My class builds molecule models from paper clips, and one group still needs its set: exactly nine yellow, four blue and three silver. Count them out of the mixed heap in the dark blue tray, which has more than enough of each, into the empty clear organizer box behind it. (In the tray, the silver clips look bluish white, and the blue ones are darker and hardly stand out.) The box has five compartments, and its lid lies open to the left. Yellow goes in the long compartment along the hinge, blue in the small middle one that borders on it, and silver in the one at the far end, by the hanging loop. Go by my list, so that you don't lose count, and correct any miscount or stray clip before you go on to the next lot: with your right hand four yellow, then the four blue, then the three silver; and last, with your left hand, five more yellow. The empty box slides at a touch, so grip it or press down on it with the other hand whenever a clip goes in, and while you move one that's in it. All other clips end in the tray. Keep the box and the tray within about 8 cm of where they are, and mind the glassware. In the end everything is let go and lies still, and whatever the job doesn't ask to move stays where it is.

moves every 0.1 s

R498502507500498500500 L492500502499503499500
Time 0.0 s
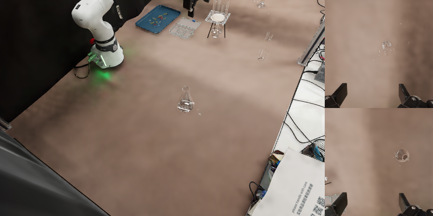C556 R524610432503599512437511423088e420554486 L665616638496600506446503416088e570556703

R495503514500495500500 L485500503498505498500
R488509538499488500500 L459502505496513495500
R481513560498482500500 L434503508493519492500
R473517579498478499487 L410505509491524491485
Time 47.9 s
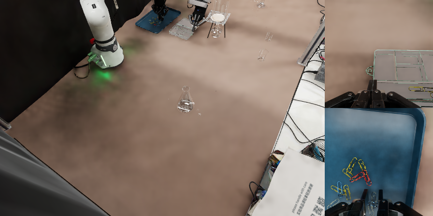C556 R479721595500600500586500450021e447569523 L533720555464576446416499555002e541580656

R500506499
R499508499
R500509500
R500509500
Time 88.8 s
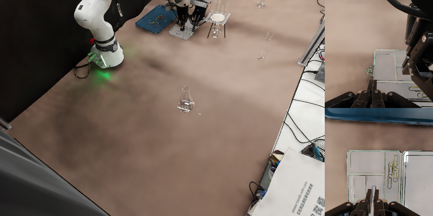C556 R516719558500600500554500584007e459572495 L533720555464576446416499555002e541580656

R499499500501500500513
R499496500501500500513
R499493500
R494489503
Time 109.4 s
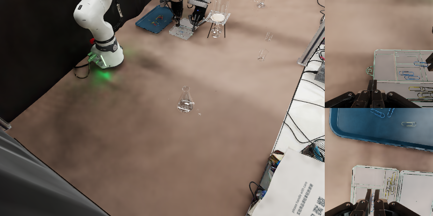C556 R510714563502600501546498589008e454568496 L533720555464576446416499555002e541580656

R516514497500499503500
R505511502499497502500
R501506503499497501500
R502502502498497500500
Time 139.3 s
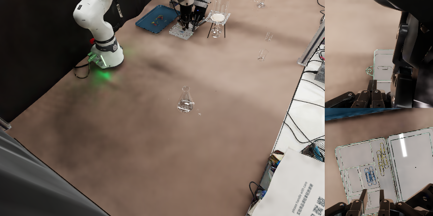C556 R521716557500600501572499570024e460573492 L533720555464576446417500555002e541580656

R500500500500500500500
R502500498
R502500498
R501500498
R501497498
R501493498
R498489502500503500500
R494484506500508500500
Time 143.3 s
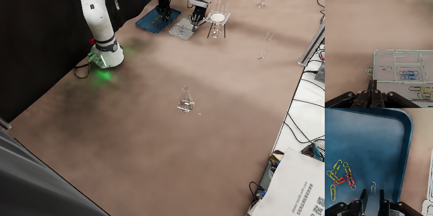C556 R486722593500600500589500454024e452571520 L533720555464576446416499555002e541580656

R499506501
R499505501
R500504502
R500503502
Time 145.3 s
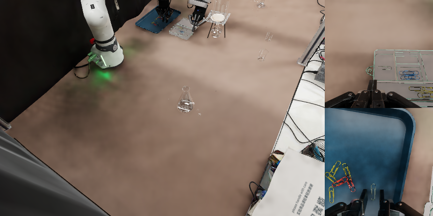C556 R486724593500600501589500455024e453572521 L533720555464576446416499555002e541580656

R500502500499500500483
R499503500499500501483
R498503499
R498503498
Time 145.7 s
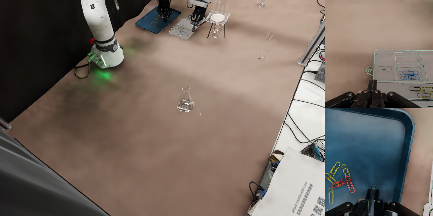C556 R487724594501600500589500455008e453573521 L533720555464576446416499555002e541580656

R498503498
R498500498
R498497498
R498491498
R498485498
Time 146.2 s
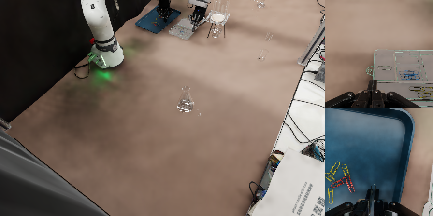C556 R486724593501600499589499455008e453572521 L533720555464576446416499555002e541580656

R500479496500495501500
R503474493501490501500
R518468474501473500500
R530463456501460500500
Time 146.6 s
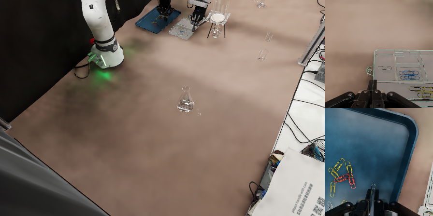C556 R489720592499600500595501470008e453572518 L533720555464576446416499555002e541580656

R527467456500467499500
R530472446500463499500
R516479458500471499500
R520481452500463499500
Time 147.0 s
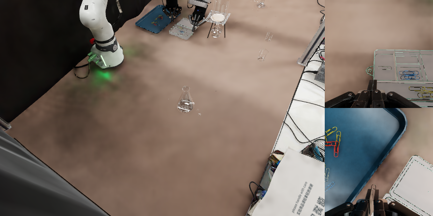C556 R500716581499600501600501504008e454569508 L533720555464576446416499555002e541580656

R512483462499472499500
R522484451499462499500
R529485442499455499500
R524486451499462499500
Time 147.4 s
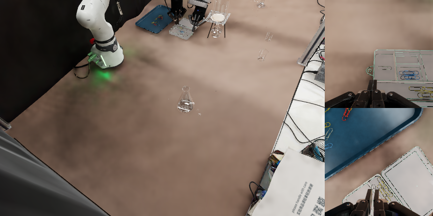C556 R509714569499600501591501540008e455569501 L533720555464576446416499555002e541580656

R530490445500459498500
R534494442500454498500
R533501447499457498500
R530507454500463499500
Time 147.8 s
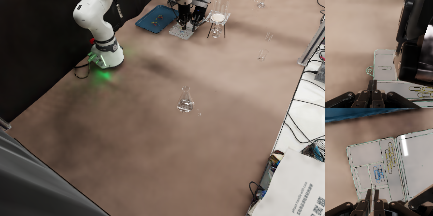C556 R520714552500600500567500574008e456569492 L533720555464576446416499555002e541580656

R519510474501476500500
R510510489501485501500
R504508498501491501500
R502505501500494500500
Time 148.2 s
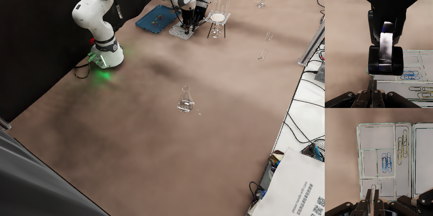C556 R523718547499600501556500583008e460573487 L533720555464576446416499555002e541580656

R502503500500495499500
R503501498499496499500
R503499498500497499500
R503498499500497499500
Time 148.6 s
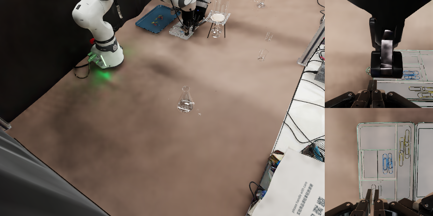C556 R523719547499600501555500583008e461574487 L533720555464576446416499555002e541580656

R503497499500497499500
R503497499500497499500
R503496499500497499500
R502497499
R501497499
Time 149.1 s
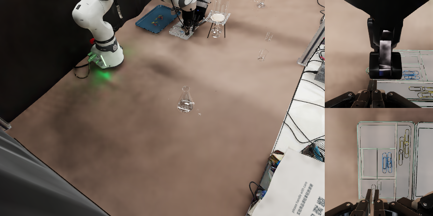C556 R524719547499600501554500584008e461574487 L533720555464576446416499555002e541580656

R500497499
R500498499
R500498499
R500498499
R500498499
R500498499
R500498499
R500498499
R500498499
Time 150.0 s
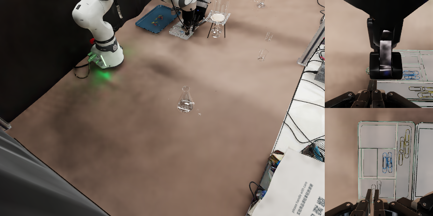C556 R524719548499600501553500585008e461574487 L533720555464576446416499555002e541580656

R500498499500500499513
R500498499500500499513
R499495499500500500513
R498492499
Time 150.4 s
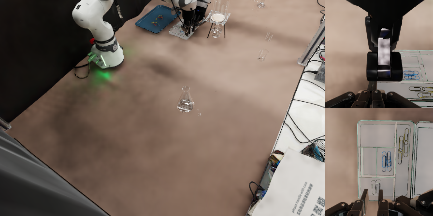C556 R525718547500600501553499585021e460573488 L533720555464576446416499555002e541580656

R493489503500503500500
R488487507500506501500
R467485522500516501500
R449484536500525502500
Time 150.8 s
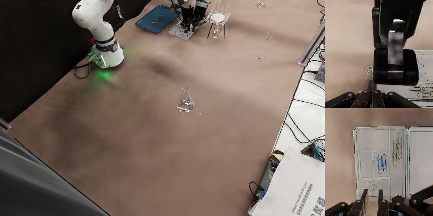C556 R522715551500600501559499581021e458571490 L533720555464576446416499555002e541580656

R433486548499532501500
R426488553499535501500
R424491554498536500500
R426493553498537500500
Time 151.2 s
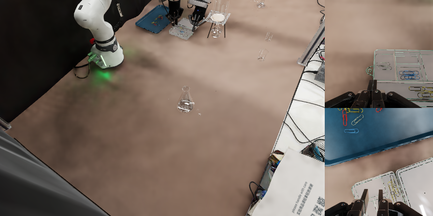C556 R501713568499600501582500558021e451566499 L533720555464576446416499555002e541580656

R428497552498538500500
R430500552499538500500
R433505551500537500500
R435510550500537500500
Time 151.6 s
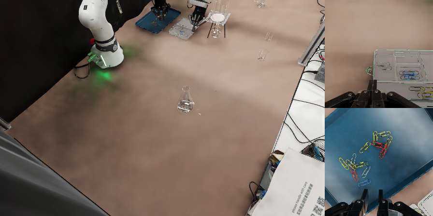C556 R479713585500600500597500525021e444563510 L533720555464576446416499555002e541580656

R446515542500532500500
R457520534500528500500
R475520521500519500500
R488520512500513501500
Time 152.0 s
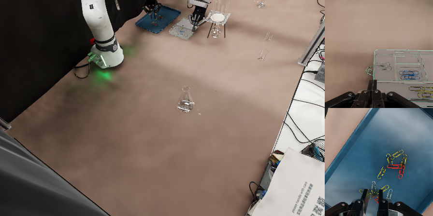C556 R465716594502600500600498500021e441564518 L533720555464576446416499555002e541580656

R496517506500508502500
R498515505501505503500
R498513506501504503500
R497512507501503502500
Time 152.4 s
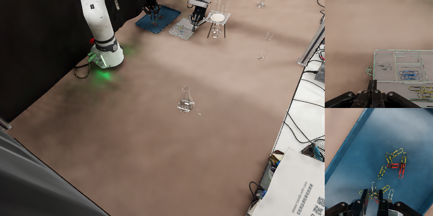C556 R465717593502600500600498497021e442565520 L533720555464576446416499555002e541580656

R497511507500503502500
R496511507500503502500
R496510506
R497508505
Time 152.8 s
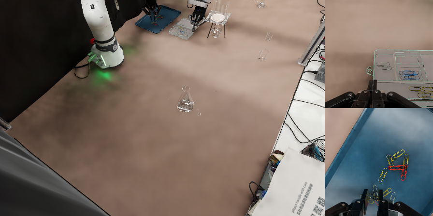C556 R465719595501600500600499495021e444566520 L533720555464576446416499555002e541580656

R499504503
hold
R501498499
R501497498
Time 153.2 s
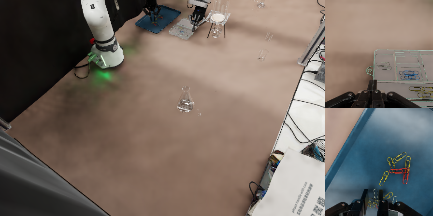C556 R464720596500600500600501494021e446567521 L533720555464576446416499555002e541580656

R500497498
R500497498
R500497498
R501497497
R501497497
R501497497
R501497497
R501500497
R501503496
R501505496
R500505497
R498504499
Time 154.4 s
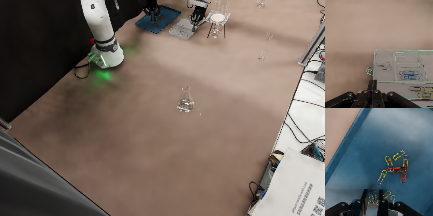C556 R465721595501600500600499494021e445567521 L533720555464576446416499555002e541580656

R497504500
R497504500
R497504500
R498503500
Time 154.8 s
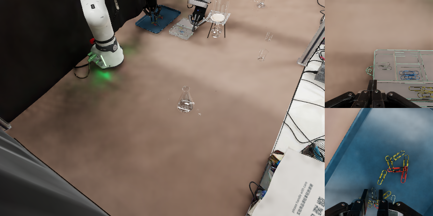C556 R465721595501600499600499494021e445567522 L533720555464576446416499555002e541580656

R498503500
R498503500
R498503500
R498503501
R498502502
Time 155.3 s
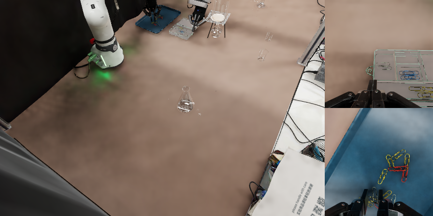C556 R465721595501600499600499494021e445567522 L533720555464576446416499555002e541580656

R499502502
R499502502
R500502501
hold
R500503501
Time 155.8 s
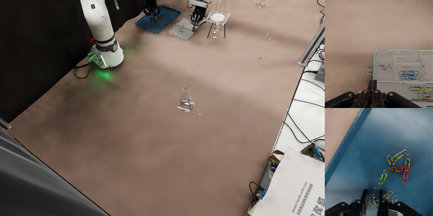C556 R465722595500600500600500494021e446568522 L533720555464576446416499555002e541580656

R501503502
R501503502
R501502503
R501500503
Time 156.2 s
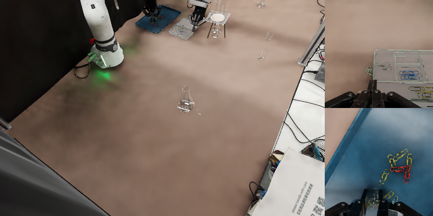C556 R464722594500600500600500494021e446568522 L533720555464576446416499555002e541580656

R502500503
R502499503
R502499503
R502499503
R502499502
hold
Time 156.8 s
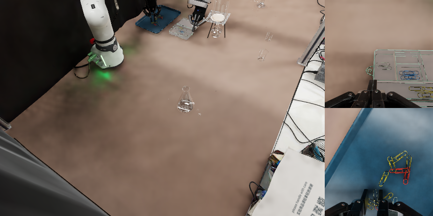C556 R465722595500600500600500494021e446568522 L533720555464576446416499555002e541580656

hold
hold
R500502499
R500504500
R500503500
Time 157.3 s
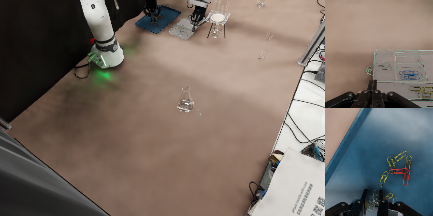C556 R465723595500600500600500494021e447569522 L533720555464576446416499555002e541580656

R500502500
hold
hold
R501500500
R501501500
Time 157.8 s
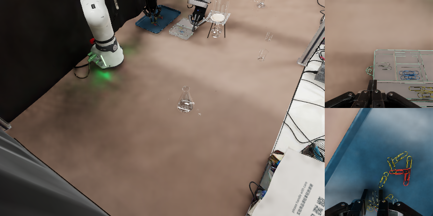C556 R465723595500600500600500494021e447569523 L533720555464576446416499555002e541580656

hold
hold
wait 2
R500501500
R500502500
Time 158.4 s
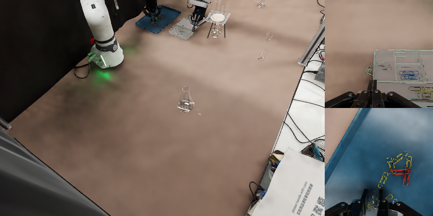C556 R465723595500600500600500494021e447569523 L533720555464576446416499555002e541580656

hold
hold
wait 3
R499502500
R499503500500500500487
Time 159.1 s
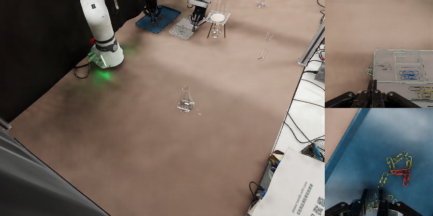C556 R465724596500600500600499494021e447569523 L533720555464576446416499555002e541580656

R499503500500500500487
R499503500500500501487
R497503500
R496503500
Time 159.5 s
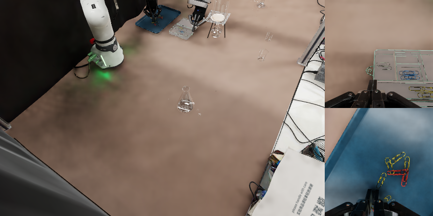C556 R466724596501600500600499494008e447569523 L533720555464576446416499555002e541580656

R496503500
R496500500
R496497500
R496491499
R496485499
R500480496500497501500
R506475492500493500500
R526470474500483500500
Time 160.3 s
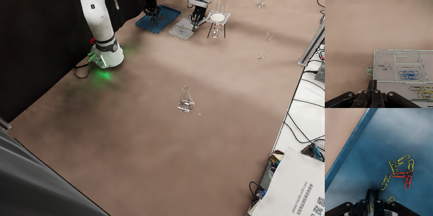C556 R465722597499600500600501498008e448569521 L533720555464576446416499555002e541580656

R543465457500475499500
R558465441500468498500
R563469430499465497500
R562475426499464497500
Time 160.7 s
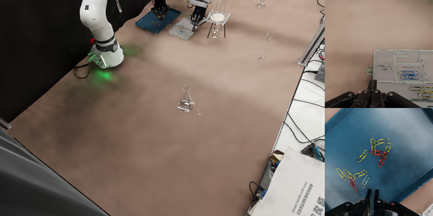C556 R483716584498600502596501529008e449566510 L533720555464576446416499555002e541580656

R558480427498463497500
R556484430498463498500
R555487432498463498500
R556491436498464498500
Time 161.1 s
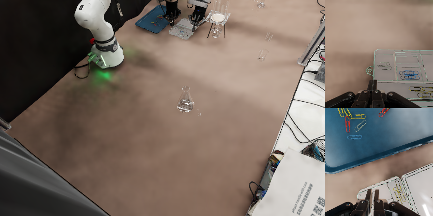C556 R502714564499600501579500562008e451566498 L533720555464576446416499555002e541580656

R557494440499465498500
R550501451499471499500
R542509461500476500500
R527511476500484501500
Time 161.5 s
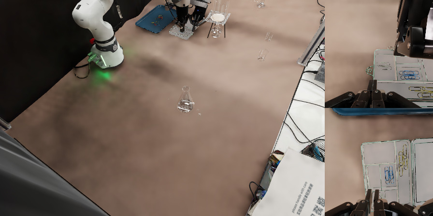C556 R517715549501600500559500581008e454568491 L533720555464576446416499555002e541580656

R515510488500490501500
R508507496500494501500
R505503498500495500500
R504500497499496499500
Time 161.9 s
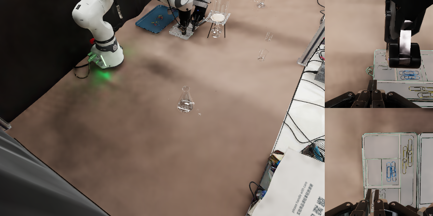C556 R519719548499600502556499583008e459572488 L533720555464576446416499555002e541580656

R504499496499496499500
R505497497499497499500
R505496497499497498500
R505495498499497498500
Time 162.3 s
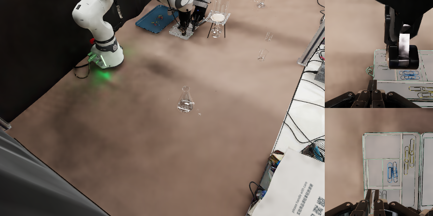C556 R519720548498600501555500583008e459572488 L533720555464576446416499555002e541580656

R505495497499497498500
R505494498
R505494498
R504495498
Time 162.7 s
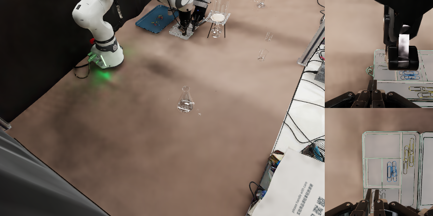C556 R519720548499600501554500584008e459572488 L533720555464576446416499555002e541580656

R503495497
R501496497
R500496497
R500496497
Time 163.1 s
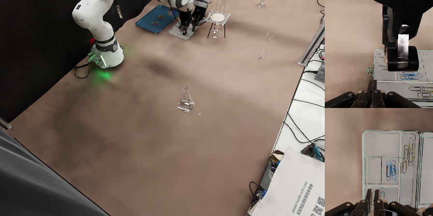C556 R520719548499600501553499585008e459572488 L533720555464576446416499555002e541580656

R500497497
R500497497
R499497497
R498498498
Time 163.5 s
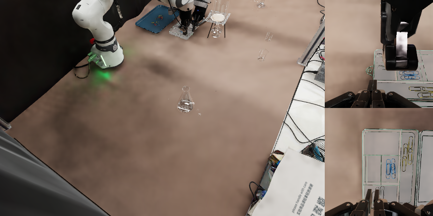C556 R521719548500600501553499585008e459572489 L533720555464576446416499555002e541580656

R497500498
R496501499
R496501499
R498501499
